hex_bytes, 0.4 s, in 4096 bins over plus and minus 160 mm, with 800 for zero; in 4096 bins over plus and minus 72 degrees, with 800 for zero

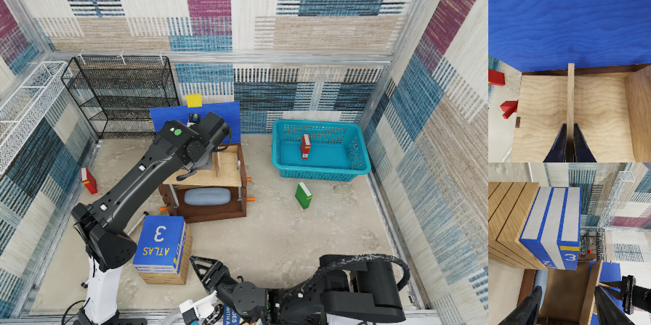R -123 722 244, -80 7 60, -6 -100 4, 54. L -155 610 509, -26 77 58, 97 23 12, 6. Camera 876, 0 78 63, 100 0 0

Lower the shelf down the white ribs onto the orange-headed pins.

8008008008008008006758207F18917DB8087FDFFF
